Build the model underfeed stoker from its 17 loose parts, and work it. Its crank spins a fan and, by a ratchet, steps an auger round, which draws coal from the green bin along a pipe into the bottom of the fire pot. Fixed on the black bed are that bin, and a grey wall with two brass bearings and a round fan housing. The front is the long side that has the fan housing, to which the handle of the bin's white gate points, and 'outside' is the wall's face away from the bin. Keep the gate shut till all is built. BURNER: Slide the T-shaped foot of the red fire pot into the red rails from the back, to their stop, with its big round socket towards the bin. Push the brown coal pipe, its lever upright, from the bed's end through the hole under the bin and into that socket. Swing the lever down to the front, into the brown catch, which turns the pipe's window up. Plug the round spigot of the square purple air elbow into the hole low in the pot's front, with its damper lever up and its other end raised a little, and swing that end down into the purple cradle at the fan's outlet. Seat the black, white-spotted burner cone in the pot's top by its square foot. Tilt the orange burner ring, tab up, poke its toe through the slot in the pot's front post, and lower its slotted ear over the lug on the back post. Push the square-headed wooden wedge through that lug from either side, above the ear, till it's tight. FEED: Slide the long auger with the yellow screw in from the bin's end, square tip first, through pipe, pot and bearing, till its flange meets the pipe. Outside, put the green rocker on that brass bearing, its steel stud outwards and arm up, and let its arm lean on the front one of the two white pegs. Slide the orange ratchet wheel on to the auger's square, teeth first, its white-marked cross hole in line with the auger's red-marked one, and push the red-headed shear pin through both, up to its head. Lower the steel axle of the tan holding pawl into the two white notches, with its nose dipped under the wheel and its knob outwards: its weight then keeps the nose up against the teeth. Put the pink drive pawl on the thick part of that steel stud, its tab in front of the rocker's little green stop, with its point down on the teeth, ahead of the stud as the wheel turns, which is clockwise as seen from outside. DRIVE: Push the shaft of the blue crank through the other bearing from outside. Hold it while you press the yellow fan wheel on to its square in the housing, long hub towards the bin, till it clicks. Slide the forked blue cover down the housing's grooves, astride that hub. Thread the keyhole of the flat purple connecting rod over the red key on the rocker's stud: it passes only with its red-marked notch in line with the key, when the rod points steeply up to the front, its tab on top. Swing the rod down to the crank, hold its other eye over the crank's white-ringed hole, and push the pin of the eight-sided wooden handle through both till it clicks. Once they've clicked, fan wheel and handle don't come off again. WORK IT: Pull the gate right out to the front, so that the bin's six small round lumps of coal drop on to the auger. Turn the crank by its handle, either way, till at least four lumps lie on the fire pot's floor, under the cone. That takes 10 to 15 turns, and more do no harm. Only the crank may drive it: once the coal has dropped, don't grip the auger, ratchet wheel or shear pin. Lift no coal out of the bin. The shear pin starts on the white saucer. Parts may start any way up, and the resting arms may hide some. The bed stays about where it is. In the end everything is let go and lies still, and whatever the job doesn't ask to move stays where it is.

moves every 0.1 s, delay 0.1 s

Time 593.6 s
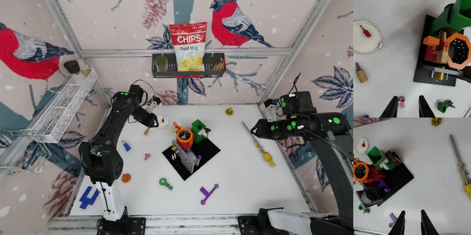C550 R579627339484585550598520498022 L474656369548587511572468438025

L525525498472498480493
L523525497472497479495
L522525497472496479493
L522525497473495479495
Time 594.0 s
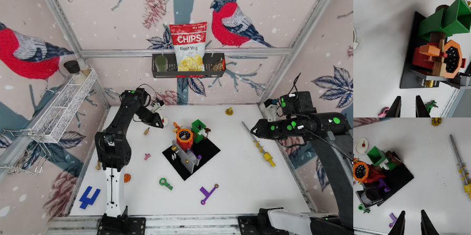C550 R579627339484585550598520498022 L480662370560580494566447447018

L522526497473494478493
L523527496474493478495
L527529498476494479500
L530531500478495480500
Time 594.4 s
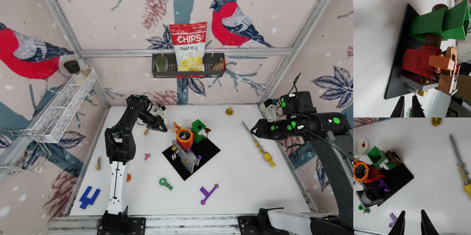C550 R579627339484585550598520498022 L486671369574563478555424466009

L524524500483497484500
L525526500487498489500
L528526499489500492500
L529528499491502493500
